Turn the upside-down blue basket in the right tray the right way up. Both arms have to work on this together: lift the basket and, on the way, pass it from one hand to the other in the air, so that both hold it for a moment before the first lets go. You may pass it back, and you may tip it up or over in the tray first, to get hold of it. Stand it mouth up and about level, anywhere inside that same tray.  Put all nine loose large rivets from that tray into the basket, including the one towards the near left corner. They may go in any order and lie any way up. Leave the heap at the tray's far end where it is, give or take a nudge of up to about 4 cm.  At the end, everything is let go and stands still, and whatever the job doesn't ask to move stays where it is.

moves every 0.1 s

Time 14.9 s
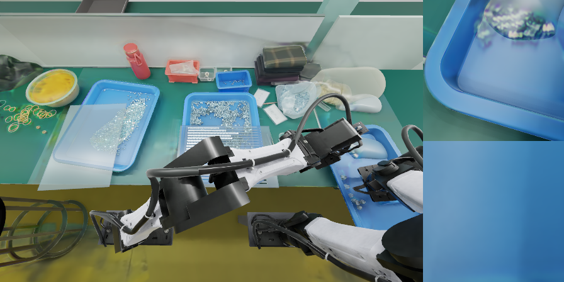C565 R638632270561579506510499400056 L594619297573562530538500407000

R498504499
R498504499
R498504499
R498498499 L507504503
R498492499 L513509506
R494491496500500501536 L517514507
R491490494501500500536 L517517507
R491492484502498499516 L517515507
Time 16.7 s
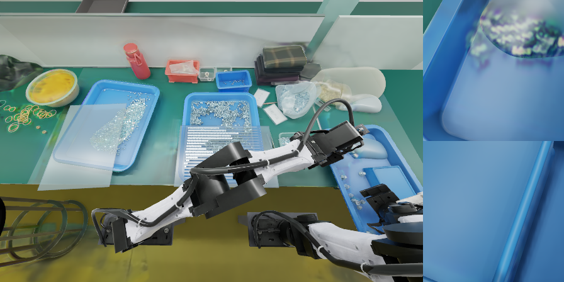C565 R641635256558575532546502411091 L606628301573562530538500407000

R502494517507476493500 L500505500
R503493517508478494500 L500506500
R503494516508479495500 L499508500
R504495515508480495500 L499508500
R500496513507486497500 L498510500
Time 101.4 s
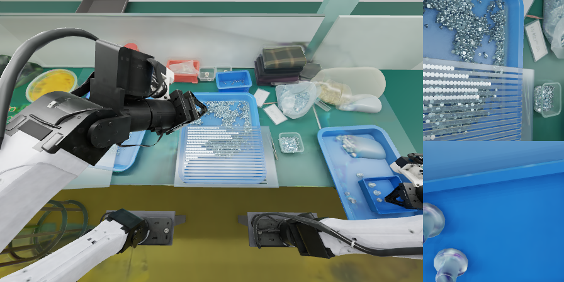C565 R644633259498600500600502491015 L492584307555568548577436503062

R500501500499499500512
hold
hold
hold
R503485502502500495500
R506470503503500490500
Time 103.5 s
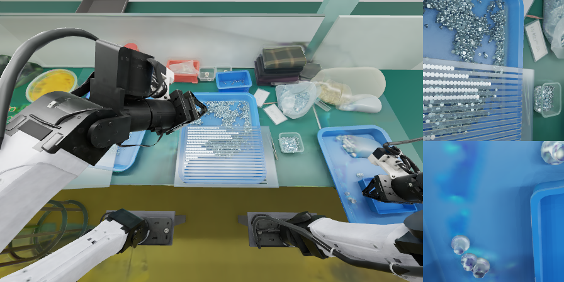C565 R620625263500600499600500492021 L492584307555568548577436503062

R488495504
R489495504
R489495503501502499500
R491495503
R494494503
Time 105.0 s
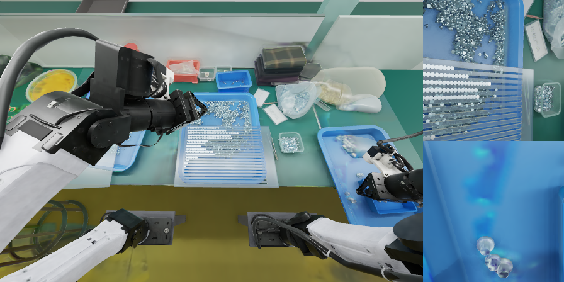C565 R616624264500600499600500490021 L492584307555568548577436503062

hold
R499510501
R499518502
R499521502
R500519502
R500518502
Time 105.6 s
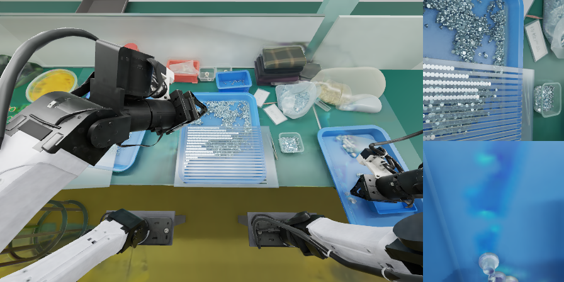C565 R615629264501600499600499491021 L492584307555568548577436503062

R500517501
R500516501
R500515501
R500514501
R499514501
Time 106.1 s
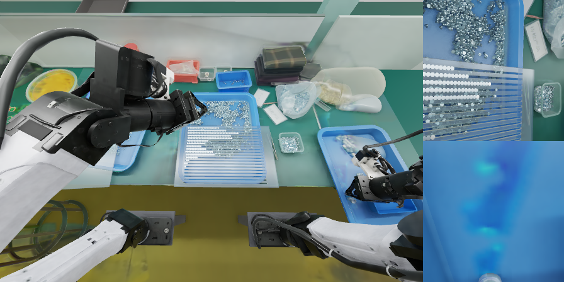C565 R615633264501600499600499490021 L492584307555568548577436503062

R500512502
R500509501
R501507501
R501506501
R501506501
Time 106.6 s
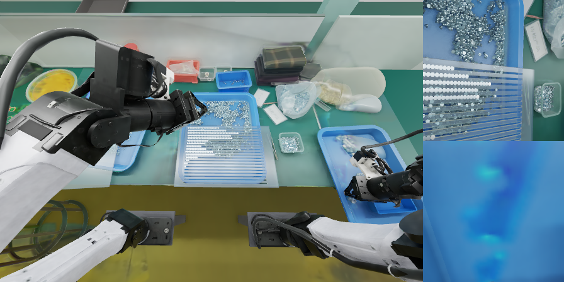C565 R615635264501600499600499491021 L492584307555568548577436503062

R501506501
R500505501
R500502501
hold
R500500501501500501478
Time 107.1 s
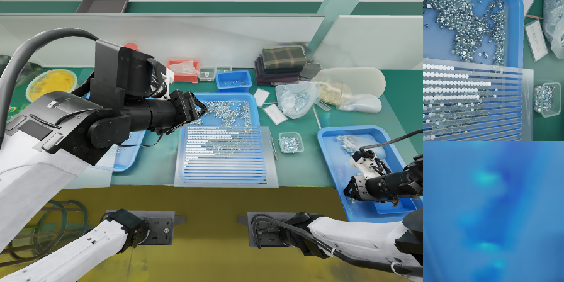C565 R615636264500600499600500490013 L492584307555568548577436503062

R500500500500500501478
R500500500500500501495
hold
hold
hold
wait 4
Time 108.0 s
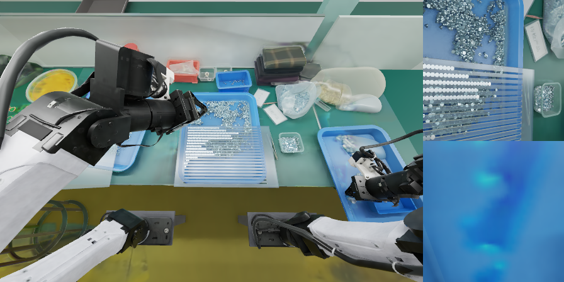C565 R615636264499600498600501490005 L492584307555568548577436503062

hold
R505484503504500493496
R510469506508500487496
R519457506509499484496
R526453505508498484496
R536465502503497491496
R544475497499496496496
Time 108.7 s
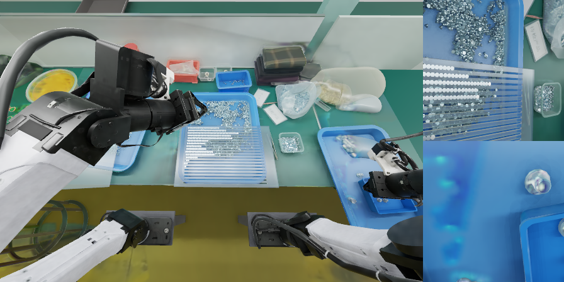C565 R623623267511599507599490491005 L492584307555568548577436503062

R543484496497495499496
R542493494496494501496
R543496494496494501496
R543497493496494501496
R534506493496495502496
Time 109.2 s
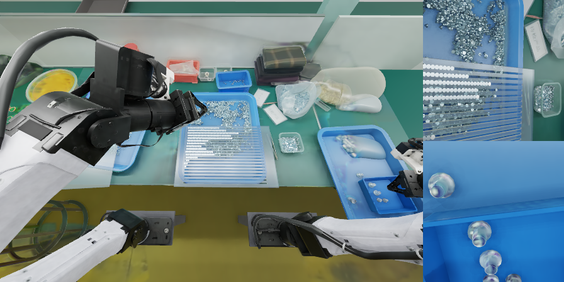C565 R639623267505600504600495496005 L492584307555568548577436503062

R525514492496495502496
R512524491496497503496
R504530491496498504496
R502519492497498501496
R499510492497499501496
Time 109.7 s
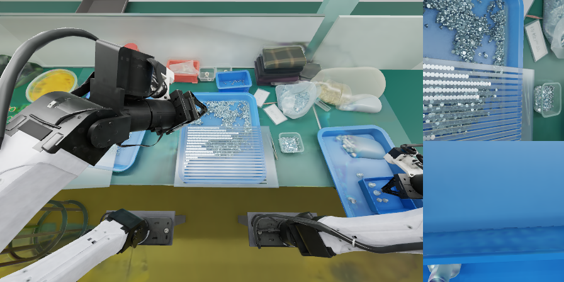C565 R643633266498600501600502499005 L492584307555568548577436503062

R499502491498499500518
R501500492498500499518
R501501492498500499513
R500500492
R500500493
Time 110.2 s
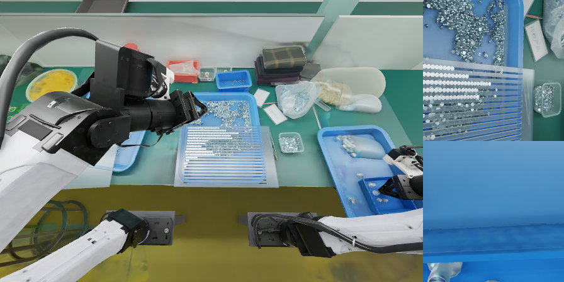C565 R643634265497600501600503499021 L492584307555568548577436503062

R500500495
R505481498501499493500
R508463500503500487500
R501454494503499487506
R493453487501499488506
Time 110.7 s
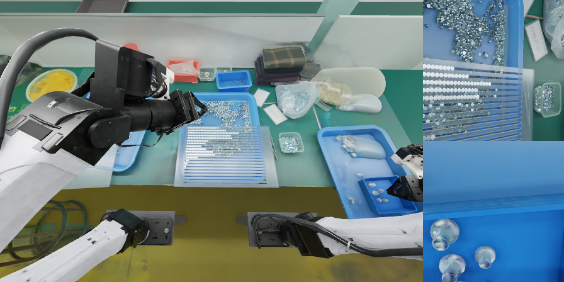C565 R644625264507600502600493500026 L492584307555568548577436503062

R480469478498498495500
R471484472495497501500
R471491472494497503500
R472496472494497502500
R472499472494496502500
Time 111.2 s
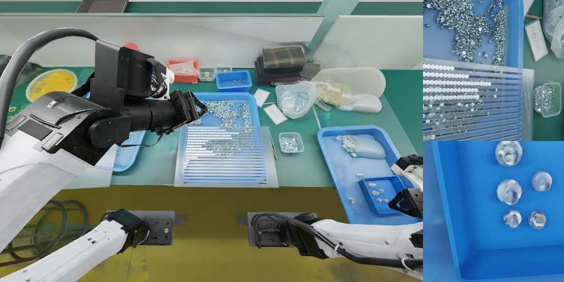C565 R633621253505600497600495503027 L492584307555568548577436503062

R471501471494496502500
R478500478495496501500
R481499481495497501500
R483499484496497501500
R483500484496498501500
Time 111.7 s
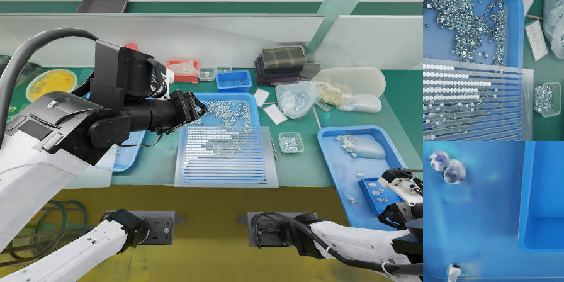C565 R624623245502600491600499506027 L492584307555568548577436503062

R485500486497498501500
R488499489497498501500
R490498491
R491498492
R492497492498499500500
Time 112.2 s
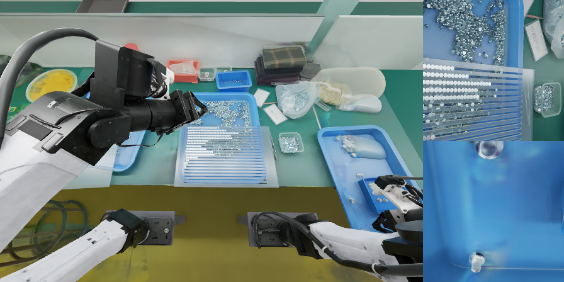C565 R620624241500599488600501508027 L492584307555568548577436503062

R492498493
R492498493498499500500
R493498494
R496497496
R498496498
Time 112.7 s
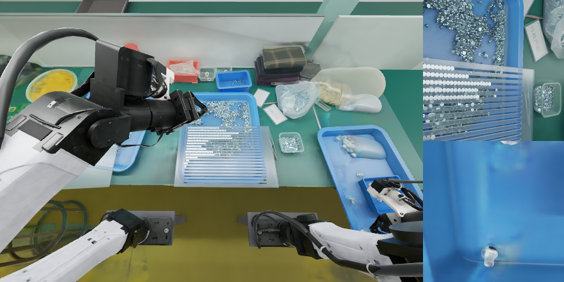C565 R618625239499599487600502509027 L492584307555568548577436503062

R499496499
R499496499
R499497499
R499498499
hold
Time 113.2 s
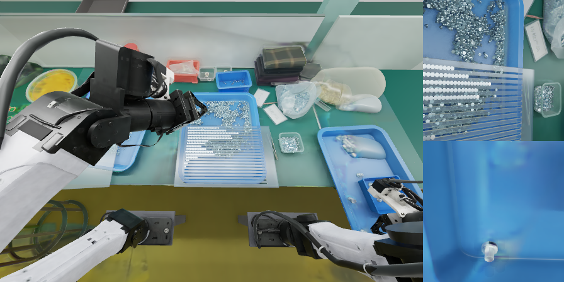C565 R617624238500599487600501509027 L492584307555568548577436503062

hold
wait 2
R500509499
R501517498
R500522497
R500520498
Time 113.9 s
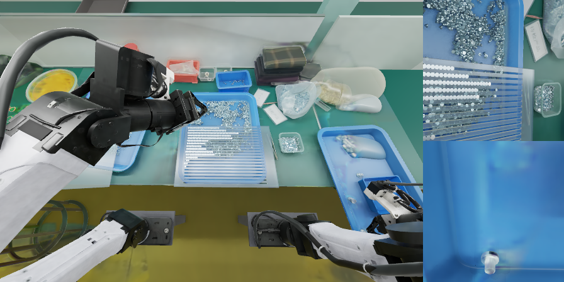C565 R617628238501599487600500508027 L492584307555568548577436503062

R499519498
R500517499
R500515499
R500514499
R500513499
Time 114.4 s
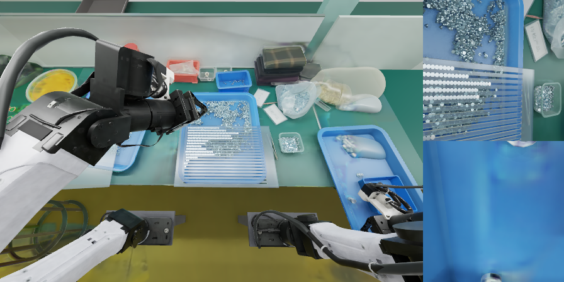C565 R617633237501599487600500508027 L492584307555568548577436503062

R500514499
R500512499
R500509499
R500506500
R501505500
R501505500
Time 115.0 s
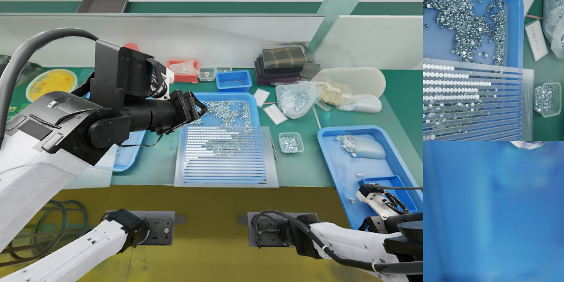C565 R617635237500599487600501509027 L492584307555568548577436503062

R501505500
R500504500
R500502500
hold
R500501500500500500473
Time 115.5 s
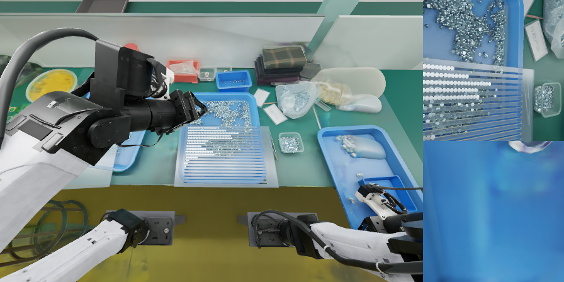C565 R617636237500599487600502509017 L492584307555568548577436503062

R500501500500500500473
R500501500500500501492
R499501500500500501494
R500500500500500500494
R500500500500500500494
R499500500
R500500500
R500500500
hold
R505486501501500493494
R510472502502500486494
R518461505503500481494
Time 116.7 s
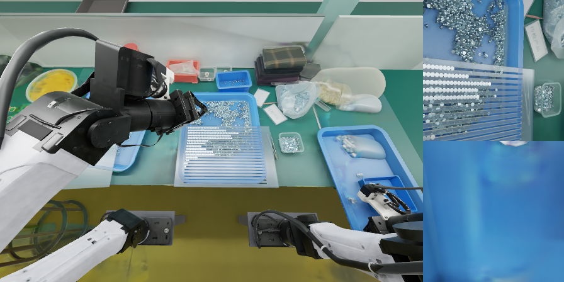C565 R619632237506599487599495509006 L492584307555568548577436503062

R523456509504500481494
R529466517504500490494
R537471525505500495494
R538478528505500499494
R536486531506500501494
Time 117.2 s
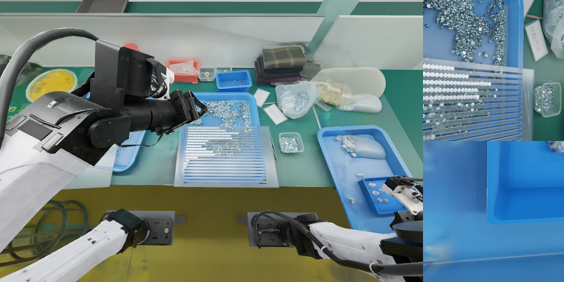C565 R630623241514598489599487509006 L492584307555568548577436503062

R536490534507500502494
R535492535508501502494
R535493536508501502494
R536494537509501502494
R536494537508500502494
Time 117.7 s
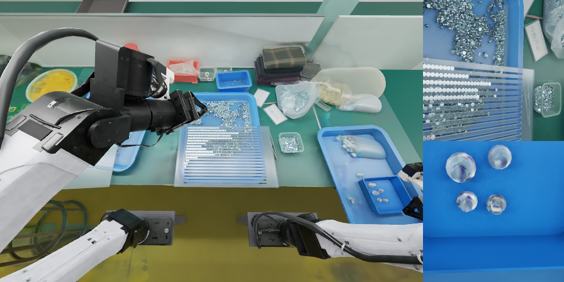C565 R644624251507600494599494509006 L492584307555568548577436503062

R527503533507500503494
R520511528506500504494
R508522520505501505494
R501528515503501505494
R499517513503501503494
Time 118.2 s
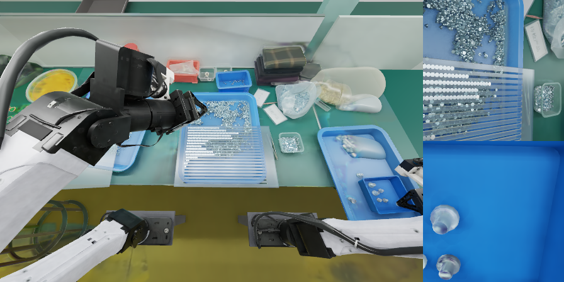C565 R649632256499600497600501508006 L492584307555568548577436503062

R496508511503501502494
R497501511503500501516
R498499511503500500516
R498498511503500500512
R498498511
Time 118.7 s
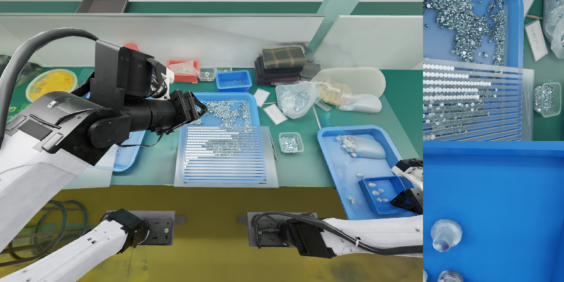C565 R649634257498600497600502508021 L492584307555568548577436503062

R499498509
R500498505
R504482503502501494500
R507465503503500489500
R503456509500500487500
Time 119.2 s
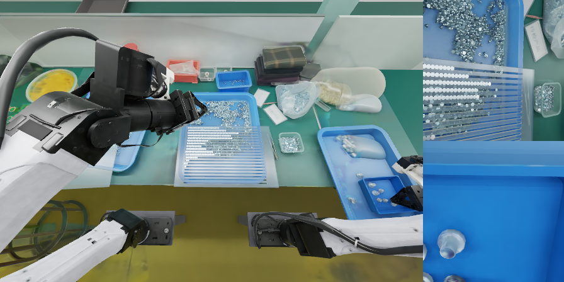C565 R649631259501600500600499508021 L492584307555568548577436503062

R499451515497500487500
R488465523490500493507
R483478525484502497507
R489483521484503496500
R492490520483505496500
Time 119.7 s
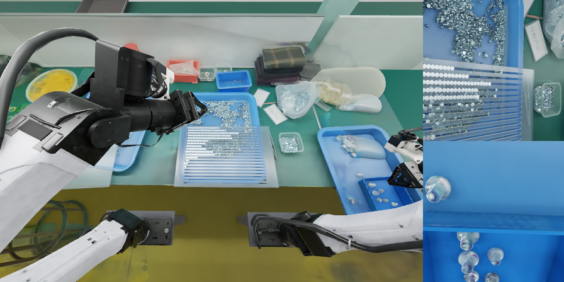C565 R641621272505599490599497513027 L492584307555568548577436503062

R491499518482505497500
R491504518482505498500
R497501511487504497500
R502498508490504495500
R502497508490504495500
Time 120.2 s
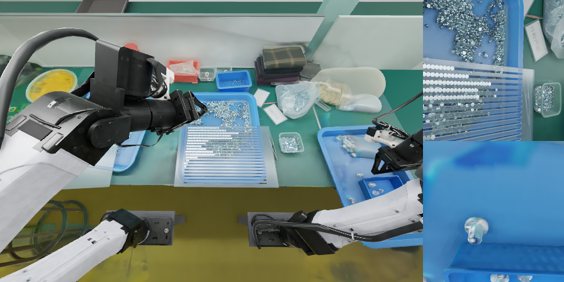C565 R634623279501596472599502510027 L492584307555568548577436503062

R501498508490503496500
R500500509491502497500
R502499506493501497500
R504497505494501496500
R504497505495501496500
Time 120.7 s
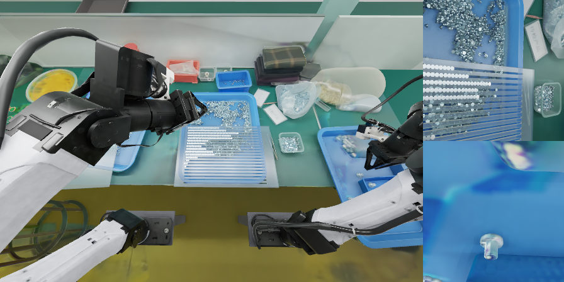C565 R631625283500593464600503508027 L492584307555568548577436503062

R503497505495500497500
R503498505494500497500
R504497503495500497500
R506497502496500497500
R508495500497500497500
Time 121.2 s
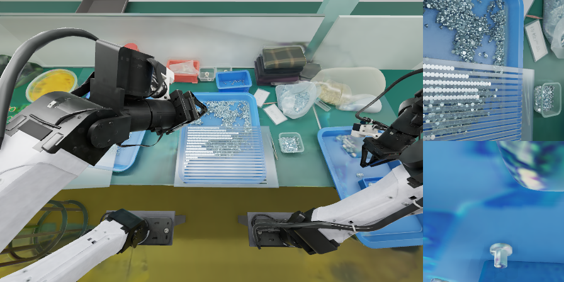C565 R630626285499592461600504507027 L492584307555568548577436503062

R509495499498499496500
R508496499498499496500
R507496498498499497500
R506496499498499497500
R504497499
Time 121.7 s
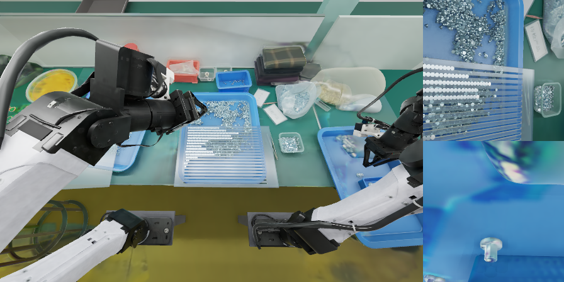C565 R631625285502591460600501508027 L492584307555568548577436503062

R502499499
hold
hold
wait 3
R500510497
R500518493
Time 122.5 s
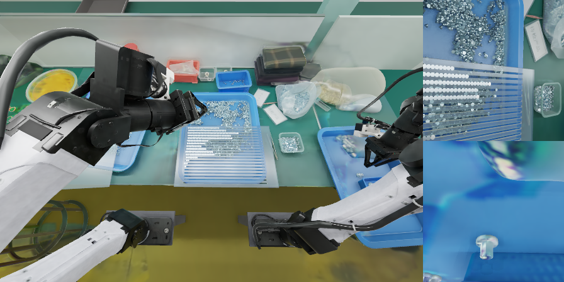C565 R632625285503591459600500508027 L492584307555568548577436503062

R498523489
R496517488
R497514489
R499514489
R498515488
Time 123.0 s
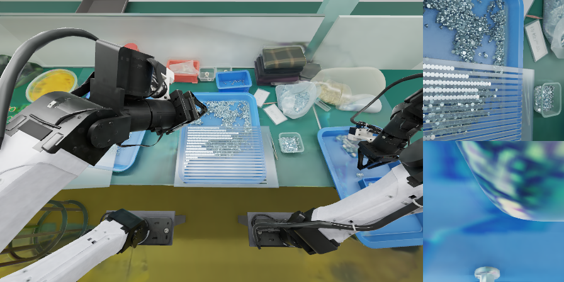C565 R632631284504591460600499508027 L492584307555568548577436503062

R498513487
R499512487
R499512487
R499512487
R499511487
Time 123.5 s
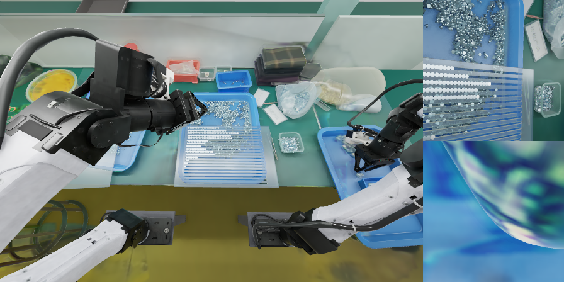C565 R631634283504591460600499508027 L492584307555568548577436503062

R499509488
R499507489
R499506490
R499506490
R499505491
R499505491
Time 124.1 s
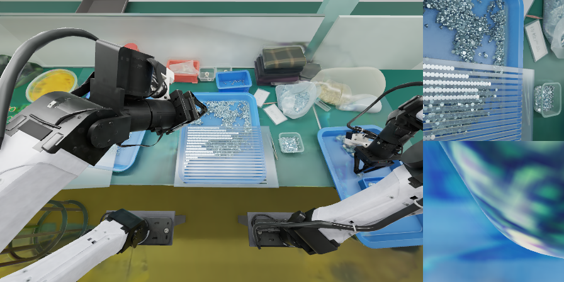C565 R631635282504591459600500509027 L492584307555568548577436503062

R499504493
R499503495
R498502495
R498502495
R498502495
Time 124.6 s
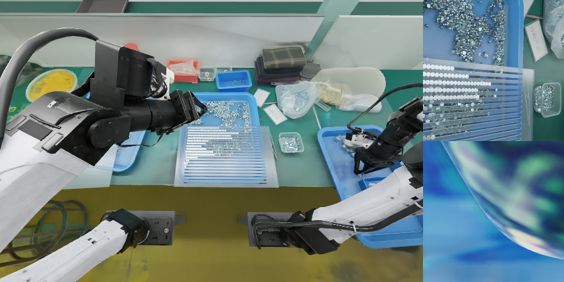C565 R632636281503591460600501509027 L492584307555568548577436503062

R498502496
R498502496
R498502496
R499502496
R499502496
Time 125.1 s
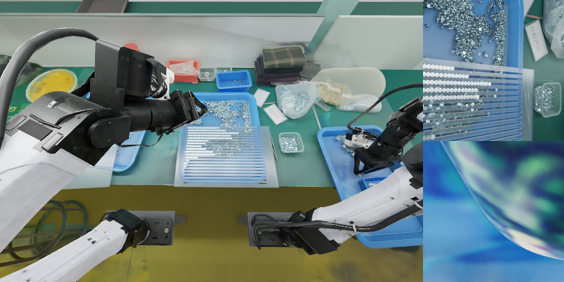C565 R632636281503592460600501509027 L492584307555568548577436503062

R499502496
R499502496
R499502496
R499502496
R499502496
R499502496
R499502496499501501472
R499502496499501501472
R499502496499500500492
R499501497498500500492
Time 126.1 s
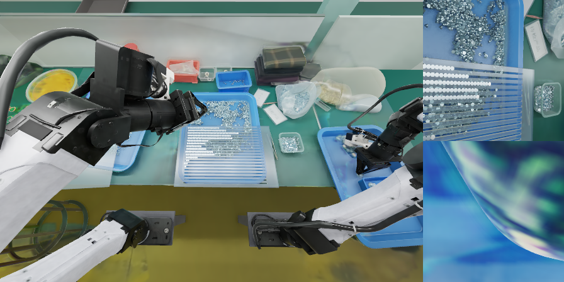C565 R632636281503592461600501509008 L492584307555568548577436503062

R499501496498500501492
R500501497
R500501497
R500501497
R500501497
R500501498
R500501497
R500501498
R500501498
R500501498
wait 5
R502494501501500498492
R503487503502500497492
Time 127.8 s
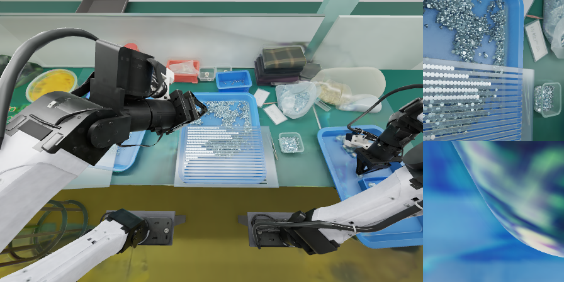C565 R631636280502592460600502509008 L492584307555568548577436503062

R502473509501502498492
R502461516501503498492
R510461523509510493492
R514467522514516490492
R511473514516521490492
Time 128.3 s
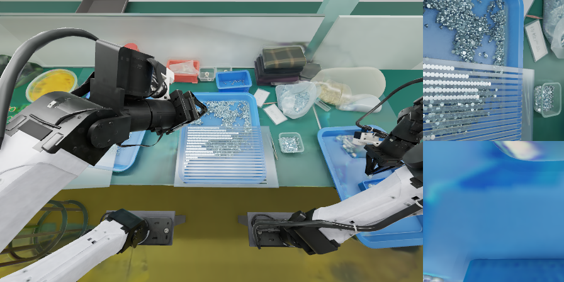C565 R632628278497589455600503500008 L492584307555568548577436503062

R512472510518524490492
R512472511519525489492
R512470513521526487492
R513471515522526486492
R513474515522526485492
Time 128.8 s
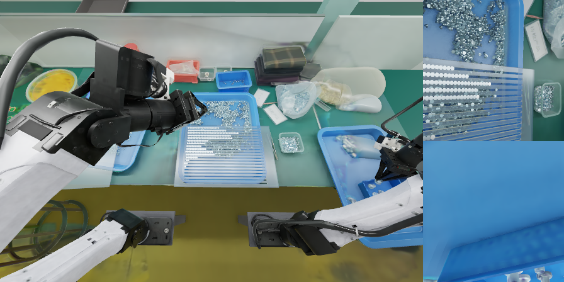C565 R637626274493593465595495469008 L492584307555568548577436503062

R510478512521526487492
R507481511520525489492
R508481511520525489492
R509480511520525488492
R510478511520525488492
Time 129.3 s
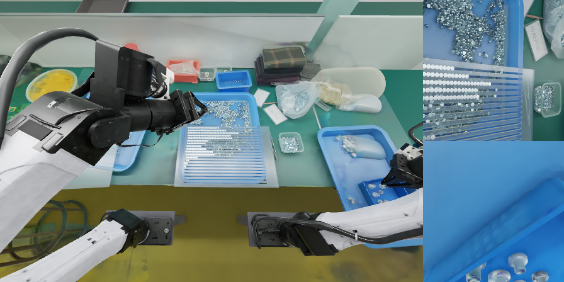C565 R640627269494597478580492440008 L492584307555568548577436503062

R511478511519525488492
R511478511519525488492
R511478511519525488492
R508485512518522490492
R507491513516518492492
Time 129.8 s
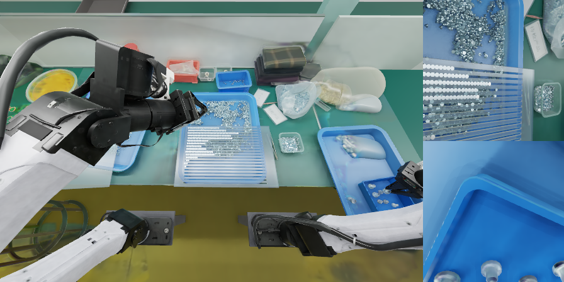C565 R643629265498599490557493418008 L492584307555568548577436503062

R501504515512511496492
R498513516509506498492
R499507518509503498492
R500505518508502499492
R500505518508501500492
